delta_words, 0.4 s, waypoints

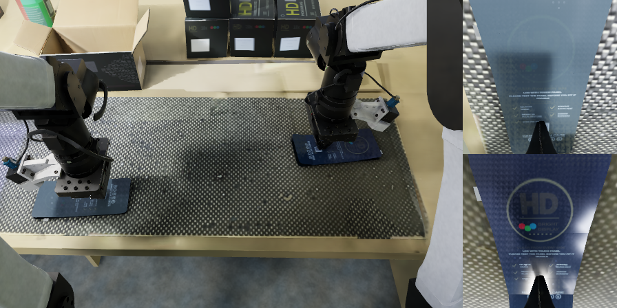R 166 543 446, -1 100 1, 9 1 -100, 0. L -234 543 339, 0 100 0, -4 0 100, 0. Camera 559, -1 79 62, 100 1 0

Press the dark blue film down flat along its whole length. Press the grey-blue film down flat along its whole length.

R left 30 up 15 near 4 tipnear 2 ccw 1 tipright 1 L right 27 up 16 away 3 ccw 1
